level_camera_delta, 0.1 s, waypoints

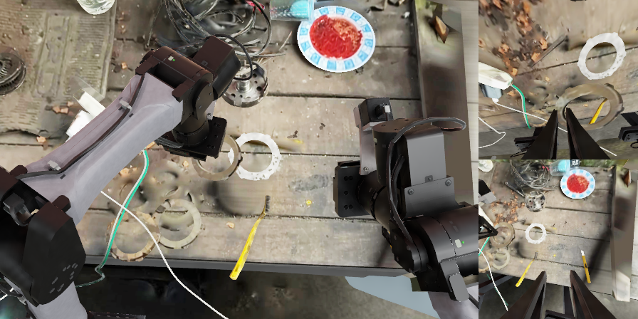R 165 589 199, -10 82 56, 99 4 11, 36. L -74 702 275, 1 100 0, 97 -1 -24, 14. Camera 811, 0 94 35, 100 0 0

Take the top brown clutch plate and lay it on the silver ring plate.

R448516521522505509499 L519491498499468500486
